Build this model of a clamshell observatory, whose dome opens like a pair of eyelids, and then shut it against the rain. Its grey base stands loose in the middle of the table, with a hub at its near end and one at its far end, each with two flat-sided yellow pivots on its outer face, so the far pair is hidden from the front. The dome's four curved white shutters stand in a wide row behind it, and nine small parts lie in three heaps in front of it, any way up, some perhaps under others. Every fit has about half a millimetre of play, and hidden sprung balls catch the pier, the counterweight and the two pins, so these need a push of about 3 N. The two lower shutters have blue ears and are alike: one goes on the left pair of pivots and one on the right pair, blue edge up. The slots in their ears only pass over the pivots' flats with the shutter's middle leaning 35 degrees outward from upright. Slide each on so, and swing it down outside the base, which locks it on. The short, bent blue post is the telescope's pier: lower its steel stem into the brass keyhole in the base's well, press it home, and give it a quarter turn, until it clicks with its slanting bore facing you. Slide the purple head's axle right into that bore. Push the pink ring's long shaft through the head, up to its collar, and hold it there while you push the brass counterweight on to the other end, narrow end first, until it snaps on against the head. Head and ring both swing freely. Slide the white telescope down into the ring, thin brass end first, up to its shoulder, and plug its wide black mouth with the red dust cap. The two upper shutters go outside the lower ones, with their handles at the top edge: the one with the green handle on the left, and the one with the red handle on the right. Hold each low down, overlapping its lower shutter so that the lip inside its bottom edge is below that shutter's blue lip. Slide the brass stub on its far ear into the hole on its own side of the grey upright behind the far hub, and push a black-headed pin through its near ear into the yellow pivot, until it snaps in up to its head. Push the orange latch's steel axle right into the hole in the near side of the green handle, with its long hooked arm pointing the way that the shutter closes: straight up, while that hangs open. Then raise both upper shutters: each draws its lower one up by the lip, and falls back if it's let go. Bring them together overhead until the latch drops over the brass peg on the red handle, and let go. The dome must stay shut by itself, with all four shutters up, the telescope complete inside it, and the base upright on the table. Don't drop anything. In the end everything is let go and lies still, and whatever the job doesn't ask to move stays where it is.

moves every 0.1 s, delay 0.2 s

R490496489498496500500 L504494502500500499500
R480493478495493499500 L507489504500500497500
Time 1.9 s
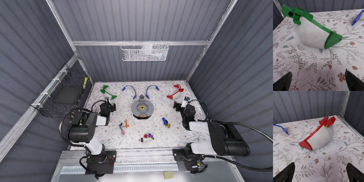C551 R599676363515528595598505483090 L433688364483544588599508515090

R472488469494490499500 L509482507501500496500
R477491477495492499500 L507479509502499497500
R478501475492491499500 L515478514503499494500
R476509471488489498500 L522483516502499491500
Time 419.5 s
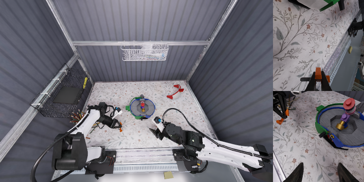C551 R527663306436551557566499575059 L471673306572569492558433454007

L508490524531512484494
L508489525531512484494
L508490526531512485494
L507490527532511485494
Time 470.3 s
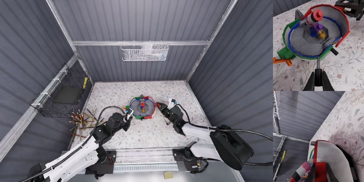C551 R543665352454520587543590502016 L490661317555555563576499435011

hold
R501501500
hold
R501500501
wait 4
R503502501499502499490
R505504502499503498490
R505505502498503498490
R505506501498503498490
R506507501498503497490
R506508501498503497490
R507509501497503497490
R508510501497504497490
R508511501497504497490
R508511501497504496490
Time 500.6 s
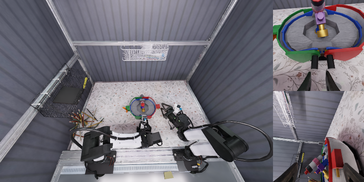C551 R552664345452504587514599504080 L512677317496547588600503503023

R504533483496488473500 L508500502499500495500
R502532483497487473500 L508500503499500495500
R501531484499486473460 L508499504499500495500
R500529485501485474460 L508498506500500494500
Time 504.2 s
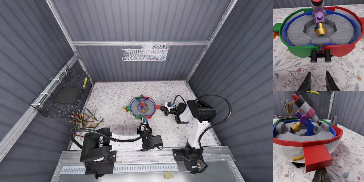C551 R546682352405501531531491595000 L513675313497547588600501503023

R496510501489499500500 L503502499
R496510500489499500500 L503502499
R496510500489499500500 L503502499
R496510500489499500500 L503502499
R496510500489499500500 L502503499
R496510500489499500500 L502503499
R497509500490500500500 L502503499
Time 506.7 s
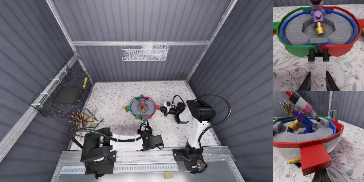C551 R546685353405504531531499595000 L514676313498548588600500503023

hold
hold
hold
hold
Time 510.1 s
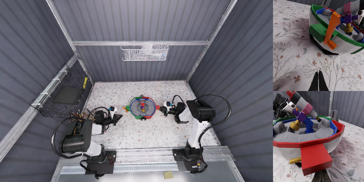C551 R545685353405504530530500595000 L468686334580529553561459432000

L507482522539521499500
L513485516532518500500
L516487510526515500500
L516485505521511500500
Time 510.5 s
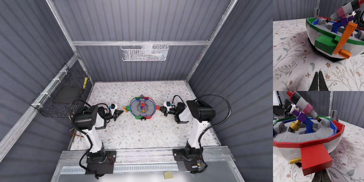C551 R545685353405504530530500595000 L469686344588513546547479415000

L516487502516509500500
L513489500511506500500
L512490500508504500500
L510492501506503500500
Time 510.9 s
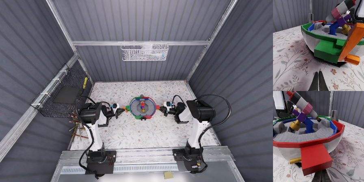C551 R545685353405504530530500595000 L473686348592508539540492409000

L509494502505502500500
L508495503505501500500
L508495504505500500500
L505495503504500500500
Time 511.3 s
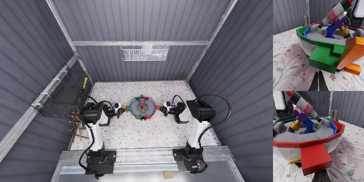C551 R545685353405504530530500595000 L477685348593507537537495407000

L502494502505500500500
L500494501505500500500
L500494501504500499500
L500494500504501499500
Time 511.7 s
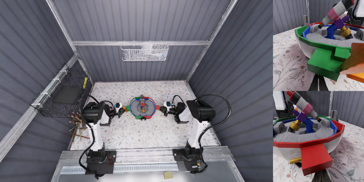C551 R545685353405504530530500595000 L479685349593507537537495407000

L500494500504501500500
L500493500505501500500
L500493500505501500500
L500493500505501500500
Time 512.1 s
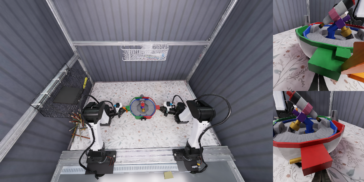C551 R545685353405504530530500595000 L479685349593507537538494407000

L500493500505501500500
L500493500505501500500
L500493500505501500500
L500493500505501500500
L500493500505501500500
L500494499504501500500
L500495499503501500500
L500496499
L500497499
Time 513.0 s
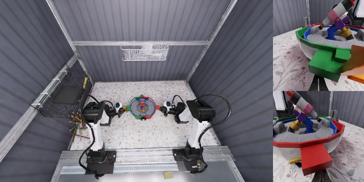C551 R545685353405504530530500595000 L479684349593506537537497407000

L501497499
L501497499
L500497498
L500497499
L500497499
L501497498
L501497498
L500497498
R501493499499501500500 L500491498
R502487499500501499500 L500484497502501502500
R502478499499502498500 L500475497502501503500
R502476499497502496500 L500470496500501504500
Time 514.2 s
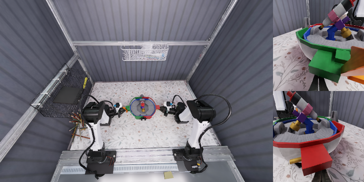C551 R545683353405503530530499595000 L479684349593506537537497407000

R500476498493503494500 L501468495498500505500
R499478498491504493500 L502469494495499506500
R494479500489504493500 L506469496493498507500
R490479502489504492500 L510469497492497508500
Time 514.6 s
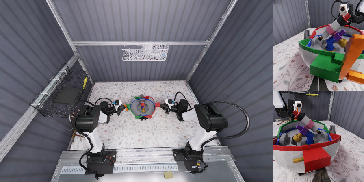C551 R546670352405504532531493595000 L479672349592508537537503407000

R484480502488503492500 L515472497491497508500
R481480502489504491500 L517475497490496509500
R478482502489504491500 L520478498490496509500
R475483502489505491500 L523478498491496509500
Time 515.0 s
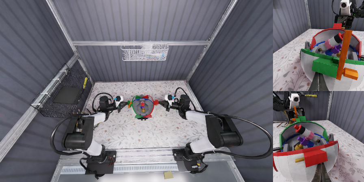C551 R543659352406511534533494594000 L483659349591514538538504408000

R473485503490505491500 L525480498492496509500
R472486503491505491500 L526482498493495509500
R475491503492505492500 L524486498494495508500
R478494504492505493500 L521489498495495507500
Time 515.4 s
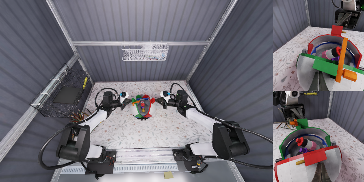C551 R534650352408520534534495594000 L491651349589523539540502408000

R482497504493505494500 L516492499495496505500
R484497504494505495500 L514492499496496504500
R485497504495504496500 L512492500497496503500
R486498504496504496500 L512492500497497503500
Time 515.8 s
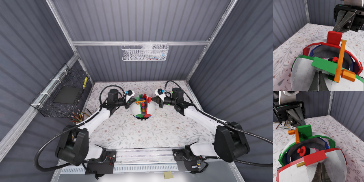C551 R527648351410527535535497593000 L499648348587530540541502409000

R489499505497503497500 L508493500498498502500
R490499505497502498500 L507493500498498501500
R490499505497502498500 L507495501
R489499505497502498500 L508495501498498501500
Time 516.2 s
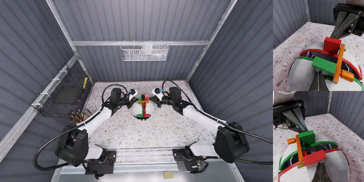C551 R524647351412531536538498593000 L503646348585534541543501410000

R488500505498501498500 L509495501
R488502505497501498500 L509496501
R488502505497501498500 L509497501499499501500
R490503505497501499500 L506498501
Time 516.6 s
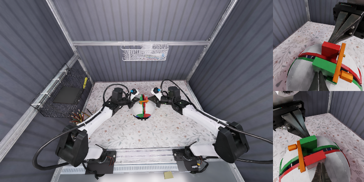C551 R522645351413532537538498592000 L505646348584535541544501410000

R493503505 L504498501
R495503505 L504497500
R495503505 L504497500
R495503505 L504497500
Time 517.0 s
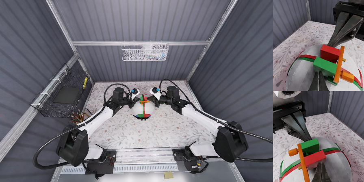C551 R520645351413533537538498592000 L505646349583536542545501411000

R495503505 L504497500
R495503505 L504497500
R496503504 L504497500
R497501502 L504497499
R497500500 L504497499
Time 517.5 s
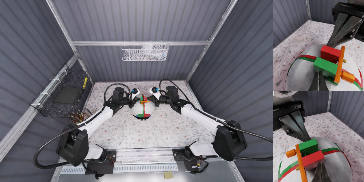C551 R520646352413534537539499592000 L506646349583537542545501411000

R497500499 L504497499
R497500499 L504497499
R497500499 L504497499
R497500499 L504497499
R497500499 L504497498
R497500499 L504497498
R497499499 L504497498
R497499499 L504497499
R497499499 L504497498
R497499498 L504497498
R497499498 L504497498
R497499498 L504497498
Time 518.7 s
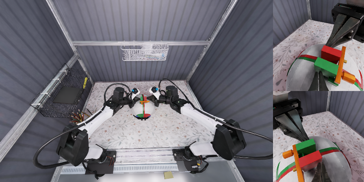C551 R520646353414535538540500592000 L506646349582538543546500411000

R497499498 L504497498
R497499498 L504497498
R497499498 L504497498
R499499498 L502497498
R501499498 L500497498
R503499498 L498497498
R505499498 L496497498
R512498498 L489496498
R520497498 L481495498
R527496498 L476494496
R531495498 L472493496
R533497485500503498540 L471496481500499502540
R533501471499505496540 L470501468499496503540
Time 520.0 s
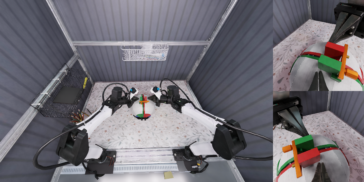C551 R523647353414535537539501592000 L502646350583537542546499411000

R527504470498504496540 L477504468498497503540
R529512470496507494540 L474511467496494505540
R532520471494510492540 L471518470494491507540
R529524476493509492524 L473522474494492507526
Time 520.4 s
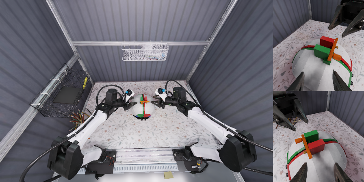C551 R529643347414534538541499591056 L496642343582537544547500412055

R530520476494510492508 L472519474494491507509
R529519479494510493500 L473519477495491506500
R531523477493510493500 L472522475494490506500
R526521484494509494500 L478519482495492505500
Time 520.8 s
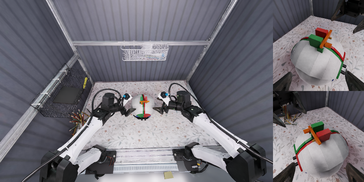C551 R534644339418539542545500589089 L491644334578541547552500414089

R523519487495508494500 L480517486495493505500
R521521489494508494500 L482518488494493505500
R521520488494507495500 L481519486494493504500
R520518489495507495500 L482517486495494504500
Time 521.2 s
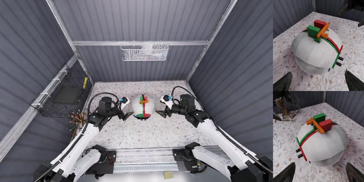C551 R539646333421543545549500587089 L487645329574544550556500417089

R518518490495507496500 L484517488495494504500
R517518491495507496500 L485517490495494503500
R517518491495506496500 L485518490495494503500
R517517491495506496500 L485517490495495503500
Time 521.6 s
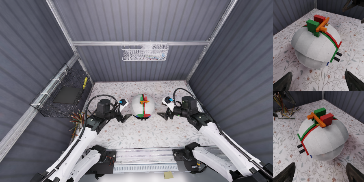C551 R542647330424545546552500586089 L485646326572547552558500419089

R515517493496506496500 L487515492496495503500
R514516495496506497500 L488514495496496503500
R513516497496505497500 L490514496496496502500
R511515498496504497500 L491514497496497502500
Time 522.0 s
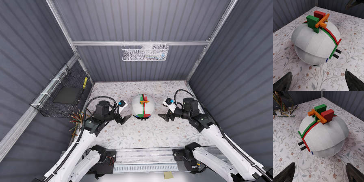C551 R543647328425547547553500585089 L483647323570548552560500420089

R511515499497504497500 L491513497497497502500
R511514499497504498500 L491513498497497502500
R511513499498504498500 L491512498498497502500
R510513499497504498500 L491512498498497502500
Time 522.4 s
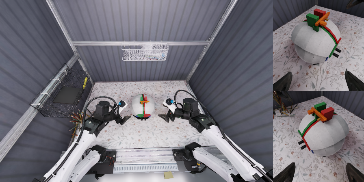C551 R544648328426548547554501584089 L483647323570549552560499420089

R510513499497504498500 L492512498498497502500
R510513499498504498500 L492512498498497502500
R510513499498504498500 L492512498498497502500
R510513499498504498500 L492512498498497501500
R510512500498504498500 L492512498498497501500
R510512500498504498500 L493509498498498501500
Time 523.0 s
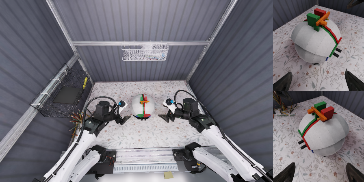C551 R544648328426548547554501584089 L483647323569549552561499420089

R509509500498503498500 L494506499
R508508500498503498500 L495506499
R507508500498503498500 L495505499
R507507500499503499500 L495505499
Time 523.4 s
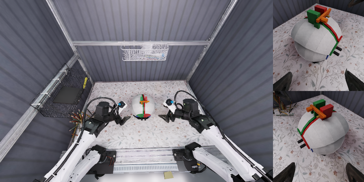C551 R544649328426549547555501584089 L482649323569550552561498421089

R507507500499502499500 L495505499
R506507500 L495505499
R506507500 L495505499
R506507499 L497505499
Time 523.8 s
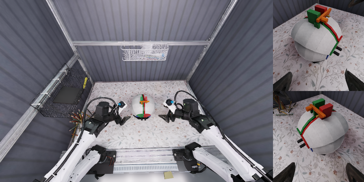C551 R545650328427549548555501583089 L482649323569550552561498421089

R506507499 L498504498
R506507499 L499504498
R506507499 L500502499
R506507499 L500502499
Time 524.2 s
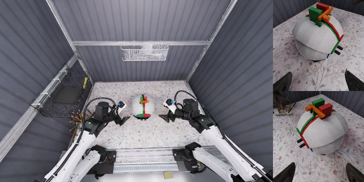C551 R545650328427549548555501583089 L481650323568551553562498422089

R504505499 L500502499
R502503499 L500502499
R501502499 L500502499
L500502499
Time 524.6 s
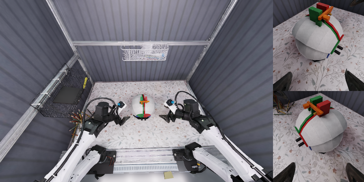C551 R546651328428550549557502582089 L481650323568551553562498422089

L500502499
R500502499
R500502499
hold
hold
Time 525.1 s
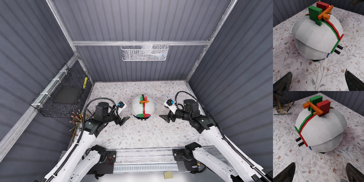C551 R546651328428550549557502582089 L481650323568551553562498422089

hold
hold
hold
hold
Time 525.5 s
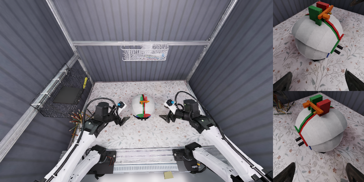C551 R546651328428550548557502582089 L481650322568551553562498422089

hold
hold
hold
hold
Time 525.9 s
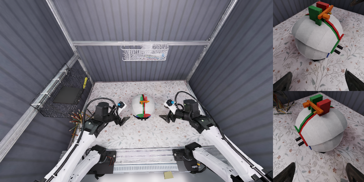C551 R546651328428550548556501583089 L481650322568551553562498422089

done
